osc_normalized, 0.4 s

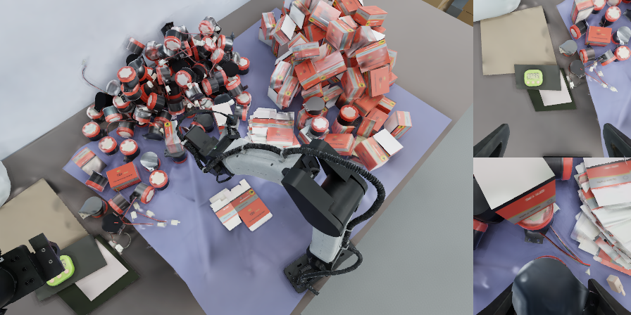R 386 -180 54, 42 -39 -82, -71 -71 -2, 66. L 278 279 299, 46 1 -89, 0 -100 -2, 94. Camera 54 0 800, 37 -23 -90, -53 -85 0

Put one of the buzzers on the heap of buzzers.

[0.002, -0.001, 0.011, 0.007, 0.004, 0.001, -0.28, 0.000, 0.000, 0.000, 0.000, 0.000, 0.000, -1.00]
